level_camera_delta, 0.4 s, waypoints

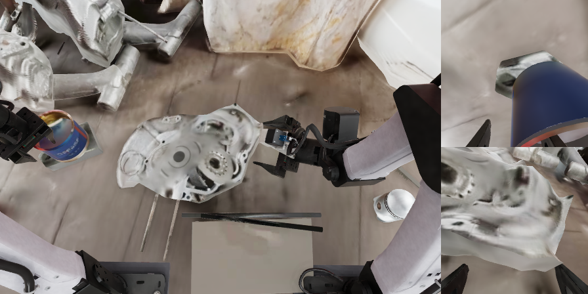R 105 623 260, -79 48 37, 26 -28 92, 92. L -409 590 234, 1 100 0, 59 0 81, 50. Camera 684, 0 93 37, 100 0 0

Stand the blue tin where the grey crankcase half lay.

R500500500 L500499496499500500450
